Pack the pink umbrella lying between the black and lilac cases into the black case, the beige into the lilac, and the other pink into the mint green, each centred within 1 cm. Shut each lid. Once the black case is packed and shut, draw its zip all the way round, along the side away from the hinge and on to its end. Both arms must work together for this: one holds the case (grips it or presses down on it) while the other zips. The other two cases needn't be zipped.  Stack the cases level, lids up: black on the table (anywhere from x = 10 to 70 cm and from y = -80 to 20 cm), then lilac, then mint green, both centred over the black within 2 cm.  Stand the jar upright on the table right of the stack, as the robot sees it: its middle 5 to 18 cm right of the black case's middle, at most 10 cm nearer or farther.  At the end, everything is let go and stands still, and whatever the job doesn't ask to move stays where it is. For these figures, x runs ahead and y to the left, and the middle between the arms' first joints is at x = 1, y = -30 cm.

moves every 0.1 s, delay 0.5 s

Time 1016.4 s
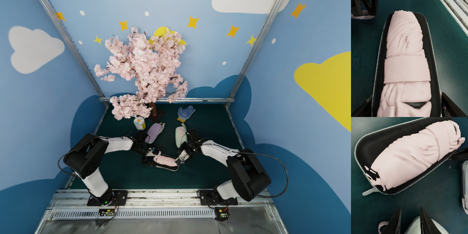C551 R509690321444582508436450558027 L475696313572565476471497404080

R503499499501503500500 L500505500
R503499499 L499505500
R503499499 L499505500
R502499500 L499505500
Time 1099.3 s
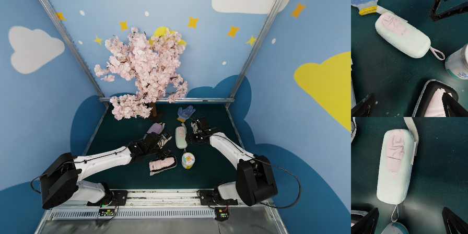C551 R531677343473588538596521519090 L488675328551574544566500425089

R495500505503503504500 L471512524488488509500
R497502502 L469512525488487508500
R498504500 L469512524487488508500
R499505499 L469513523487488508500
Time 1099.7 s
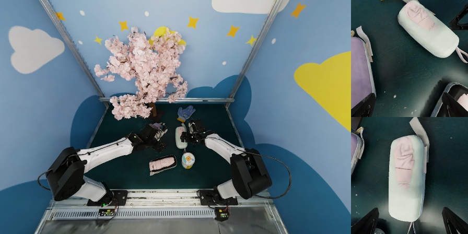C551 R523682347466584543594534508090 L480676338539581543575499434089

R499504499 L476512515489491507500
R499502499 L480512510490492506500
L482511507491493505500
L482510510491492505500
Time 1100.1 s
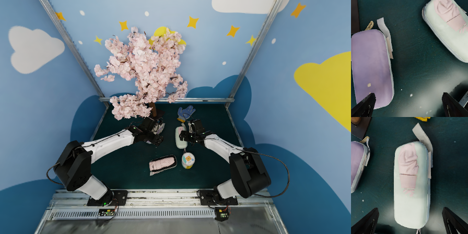C551 R521681349464581546592538506090 L472677347529587541582499443089

L482510510492492505500
L485510507493493504500
L486510505493494504500
L487509505493494504500
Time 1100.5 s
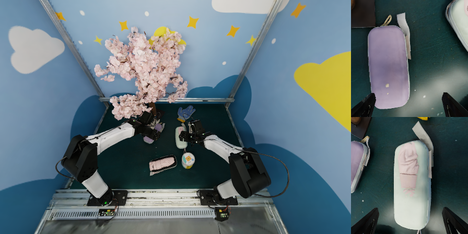C551 R521682349463581546592538506090 L466679354522590536586499450089

L488509507494494504500
L487509506494494504500
L488509504494495504500
L489509502495496504500
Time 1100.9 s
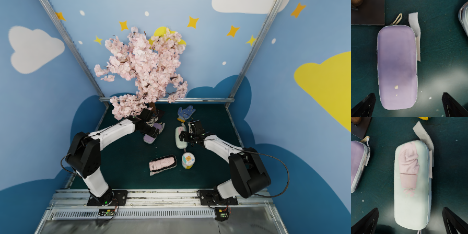C551 R521682349463581547592539506090 L462679357519592534589498454089

L491508501495496503500
L493508500496497503500
L493508500496497503500
L493508501496497503500
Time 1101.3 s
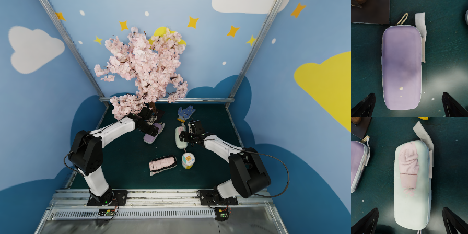C551 R521682349463581546592539506090 L461679359517593532590498457089

L493507501497497502500
L495505500498498502500
L497502499
hold
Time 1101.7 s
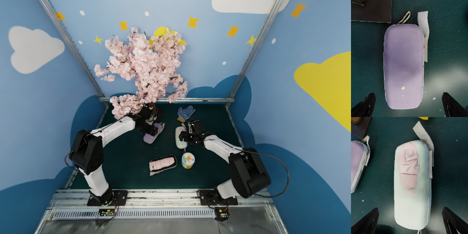C551 R521682349463581546592539506090 L460680359516594531590498457089

hold
hold
hold
R496509506497498498500 L501510505498502501500
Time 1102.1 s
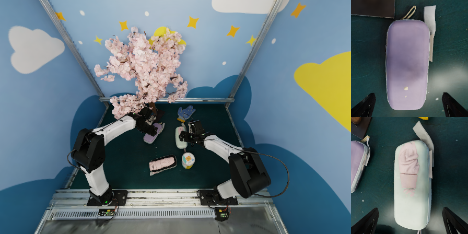C551 R521682349463581546592539506090 L458681359514595528591499460089

R491518511495496497500 L501521509496504502500
R491515512496496497500 L500519508496504502500
R490509513498497498500 L499520504496503502500
R491504513499497499500 L500516503497502501500
R492501513 L502510503
R493504510500498499500 L502511503498502500500
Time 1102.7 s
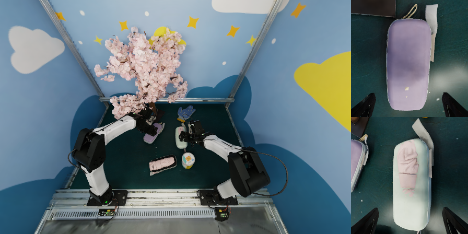C551 R520684349464582544593538505090 L458683360513595527592499460089

R493504508499498499500 L502510503498502500500
R492503510 L503511504
R493502511 L502511503498502500500
R495501510500499500500 L502510503
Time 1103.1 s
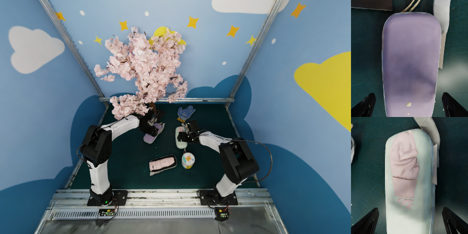C551 R518691351466586538594535505090 L458690362510597522591500459089

R495500510 L502508503499502500500
R494500511501498500500 L501508503499502500500
R494503509 L501510503498502501500
R495503507 L501508502
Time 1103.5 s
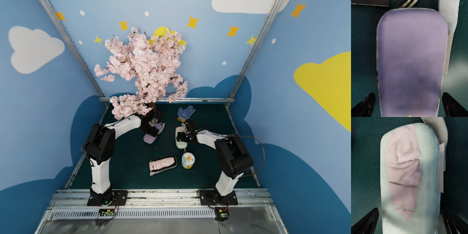C551 R517695352467587535594534506090 L458694362509598520591500459089

R496503505 L500504501
R498503503
R498503502
R498503502
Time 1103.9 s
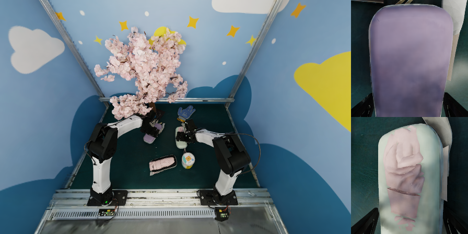C551 R516696354467588535594533506090 L459696363509598518591499458089

R498503502499499500491 L499500499500502500491
R499503501499499500491 L499500499500501500491
R499503499498500500482 L499500499500501500482
R499502498498500500482 L499500499500501500482
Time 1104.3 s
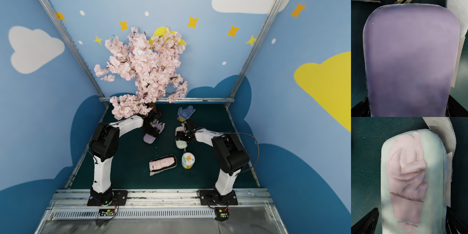C551 R515696355467587535594533507090 L459698364509598517591499458089

R500501498498500500482 L499500499500501500491
R500501498498500500491 L499500499500500500491
R501501498498500500491 L499500499500500500491
R501501498499500500491
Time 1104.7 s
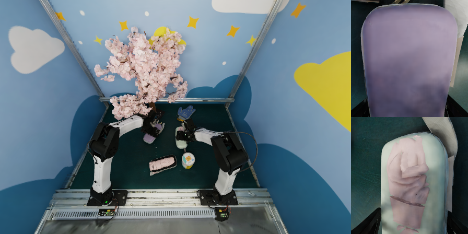C551 R515696356467587535594533507080 L459698363509598517591499458086

R501501497
R501501497
R501501497
R501501497
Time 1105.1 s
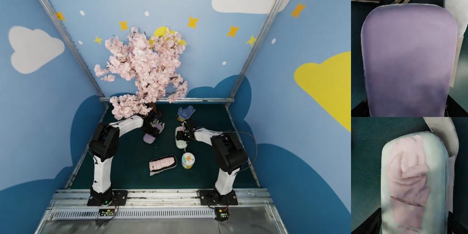C551 R515696356466587535594533508078 L459698363509598517591499457086

R501501498
R501501497
R501501498
R501501498
R501501498
R500501497
R500501497
R501501498
R501501498
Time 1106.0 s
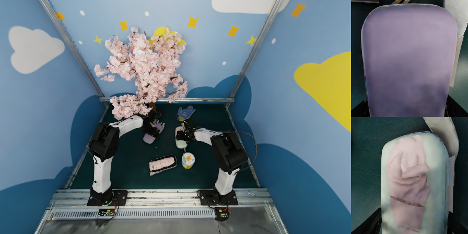C551 R515696356466587535594533508078 L459698364509598518590499457086

R501501498
R500501497
R501501498 L500495500
R501501498 L500491501
R501501498 L500480500
R501501498 L500468500
R501501498 L505458489500505500490
R501501498 L512449480503511499490
R501501498 L520446474506516497490
R501501498 L525450470508518495490
R501501498 L529459466507520495490
R501501498 L529470464506521496490
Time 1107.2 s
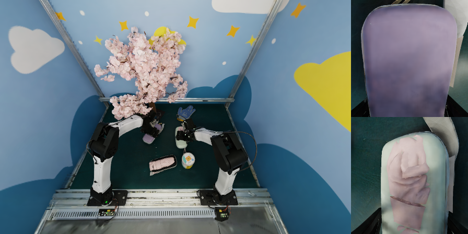C551 R515696356466587535594533508078 L458697362508599514590499457086

R501501498 L529475464505522495490
R501501498 L526477472505519495490
R501501498 L527478473506519494490
R501501498 L529479471507520493490
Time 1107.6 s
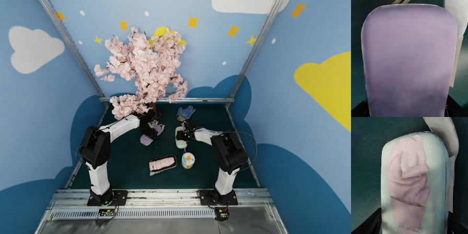C551 R515696356466587535594533508078 L459686352508599514585501447086

R501501498 L527482474507518493490
R501501498 L530481472507520492490
R501501498 L532482473507520491490
R500501498 L531483475507518491490
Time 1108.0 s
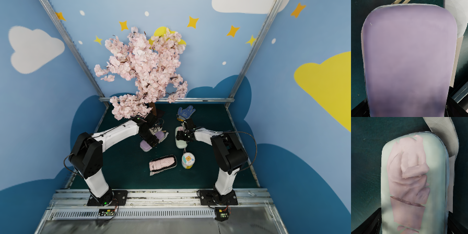C551 R515696356466587535594533508078 L463683339510599512573501432086

R501501498 L532483473506520491490
R501501498 L531483475506521490490
R501501498 L529484480506518491490
R501501498 L527485483506515491490
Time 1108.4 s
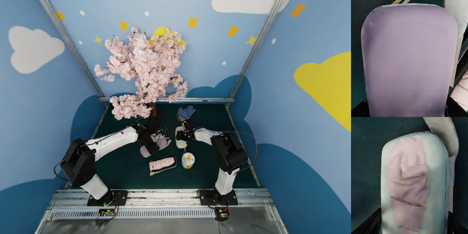C551 R515696356466587535594533508078 L467682328512599511560501420086

R501501498 L526486486505512491490
R501501498 L525487488505510491490
R501501498 L524486490504508491490
R501501498 L524486492504507491490
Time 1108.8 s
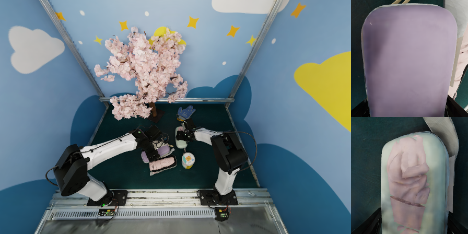C551 R515696356466587535594533508078 L471682318516598509544501410086

R501501498 L523485493504506491490
R501501498 L523485493504506491490
R501501498 L522485493504506491490
R501501498 L522485494504506491490
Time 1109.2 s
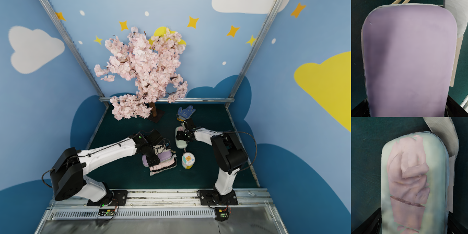C551 R515696356466587535594533508078 L473682312517598508535502406086

R501501498 L521486496504505491490
R501501498 L520485499504504491490
R501501498 L519485501504503491490
R501501498 L519484502503503492490
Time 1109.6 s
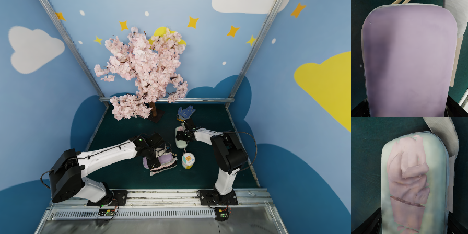C551 R515696356466587535594533508078 L474682309518598508531502405086

R501501498 L519484501503503492490
R501501498 L519484501503503492490
R501501498 L518484502503502492490
R501501498 L515486504503501493490
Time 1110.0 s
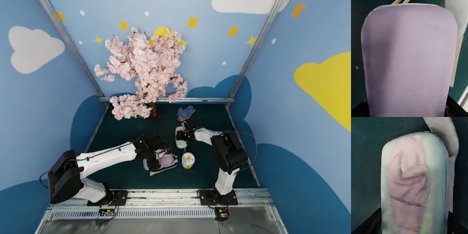C551 R515696356466587535594533508078 L475683307519598508529502404086

R501501498 L511490505502500495490
R501501498 L506495503
R501501498 L502499501
R501501498
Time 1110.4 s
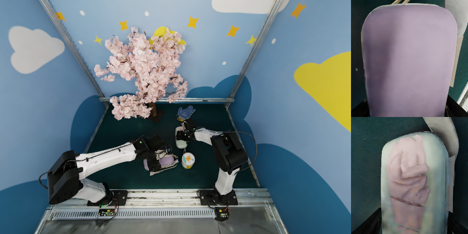C551 R515696356466587535594533508078 L477682306521597508527502404086

R501501498
R501501498
R501501498 L499506500499500502490
R501501498 L499511499498500504490
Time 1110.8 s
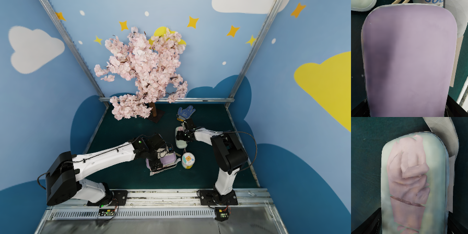C551 R515696356466587535594533508078 L480679308527596510527503404086

R501501498 L499516499497500505490
R501501498 L499520499496500506490
R501501498 L498521500496500506490
R501501498 L498519500496500506490
R501501498 L499516500497500505490
R501501498 L499516500497500505490
R501501498 L498513500497500504490
R501501498 L497511499498500504490
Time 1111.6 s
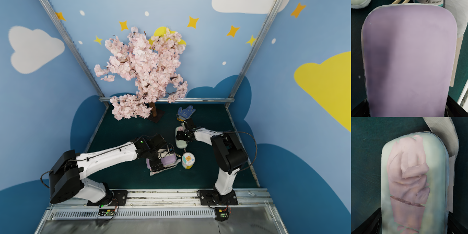C551 R515696356466587535594533508078 L480681307524597508526502403086

R501501498 L497509499498500503514
R501501498 L497508499498500503506
R501501498 L497508499498500503505
R501501498 L495509498498500504500
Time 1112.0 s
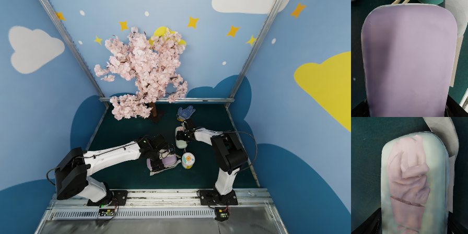C551 R515696356466587535594533508078 L480684308521597506526500403086

R501501498 L492512496497499505500
R501501498 L492511496497499505500
R501501498 L493508497498499504500
R501501498 L493505497499500503500
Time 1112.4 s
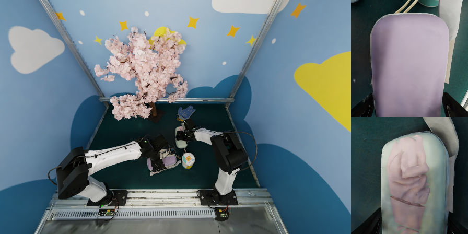C551 R515696356466587535594533508078 L481684308522597506526500403089

R501501498 L493499498500500501500
R501501498 L493494498502500499500
R501501498 L494489498503500498500
R501501498 L495483499504500496500
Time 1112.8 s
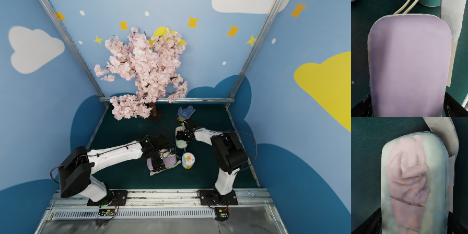C551 R515696356466587535594533508078 L481686308521598505526500403089

R501501498 L496479500505500494500
R501501498 L495479500505500494500
R501501498 L495479499505500494500
R501501498 L496478499506500494500
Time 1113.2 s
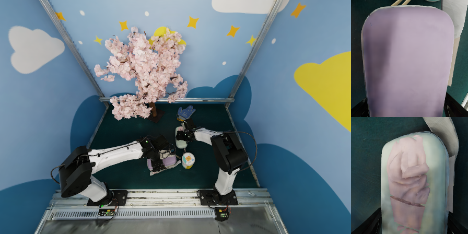C551 R515696356466587535594533508078 L480686307520598505526499403089

R501501498 L494470499508501492500
R501501498 L492463499510501490500
R501501498 L493471500508501492500
R501501498 L495483501505501495500
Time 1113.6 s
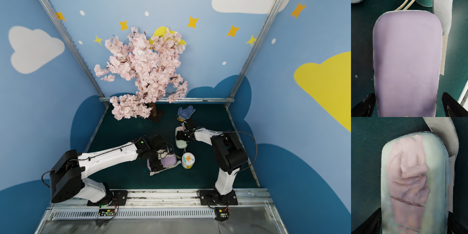C551 R515696356466587535594534508078 L479681307524597508526501403089

R501501498 L496496502
R501501498 L496501502
R501501498 L497500502
R501501498 L497500502
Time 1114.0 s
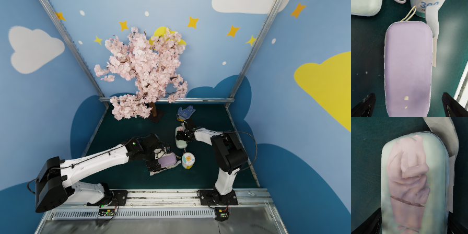C551 R515696356466587535594534508078 L478673306533593514526506404089

R501501498 L498499502
R501501498 L499498501
R501501498 L500497501
R501501498 L501497501
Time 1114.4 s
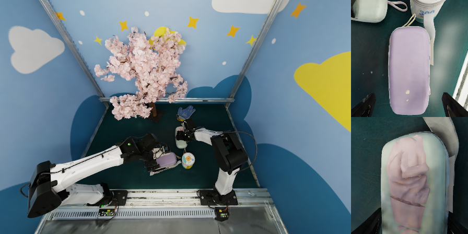C551 R515696356466587535594534508078 L478670306535592516525507404089

R501501498 L501497501
R501501498 L501498501
R501501498
R501501498
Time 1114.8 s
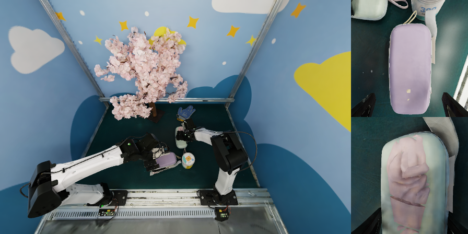C551 R515696356466587535594534508078 L477671306534593516525507404089

R501501498
R501501498
R501498498 L485498502500496501500
R501494498 L470496503499493502500
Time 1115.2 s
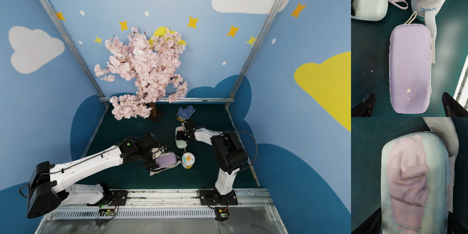C551 R515696356466587535594534508078 L477670306535592517525508404089

R500491498 L461495502498492502500
R500483498 L457495500497492503500
R500475498 L455498497496493505500
R500469499 L457501495495494505500
R496461501502497499490 L457501494494495504500
R492453503505493500490 L456500494493494503500
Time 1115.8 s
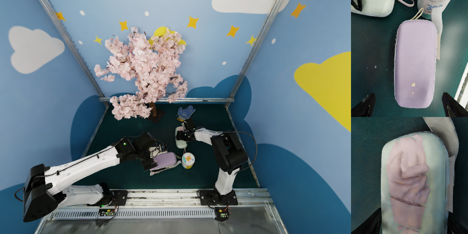C551 R515696356466587535594534508078 L472669308535592519530509405089

R489448506507490501490 L458500494493495503500
R485441507510486502490 L459499493493495502500
R482436508512483503490 L459500491493496501500
R481435508513482504490 L461500491493496501500
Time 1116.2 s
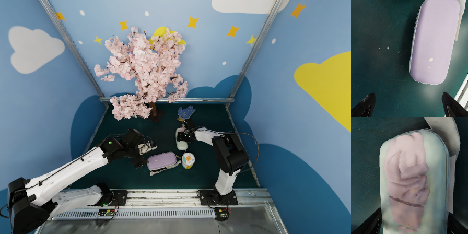C551 R516696352468590529595532506077 L458666310531592523541510409089

R480436505513481504490 L462499491493496500500
R481438503513480503490 L463499491493496499500
R481440502512481503490 L465498492493496499500
R481442500512480503490 L466495493495497498500
